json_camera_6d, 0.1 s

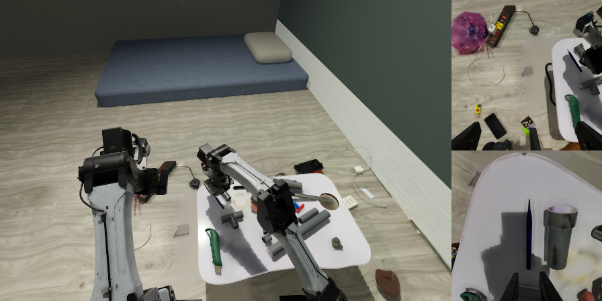R -31 177 907, -5 65 76, 84 -38 38, 23. L -225 99 637, -2 26 97, 100 -2 3, 95. Camera 847, 2 -69 -72
{"right": {"position": [-0.031, 0.177, 0.907], "rotation": [-0.537, -0.655, 0.531, 0.842, -0.379, 0.384], "gripper": 0.023}, "left": {"position": [-0.225, 0.099, 0.637], "rotation": [-0.022, -0.966, 0.256, 1.000, -0.016, 0.027], "gripper": 0.095}}

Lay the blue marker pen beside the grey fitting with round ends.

{"right": {"position": [-0.035, 0.182, 0.913], "rotation": [-0.542, -0.657, 0.524, 0.839, -0.383, 0.386], "gripper": 0.022}, "left": {"position": [-0.225, 0.099, 0.637], "rotation": [-0.022, -0.966, 0.256, 1.000, -0.016, 0.027], "gripper": 0.095}}
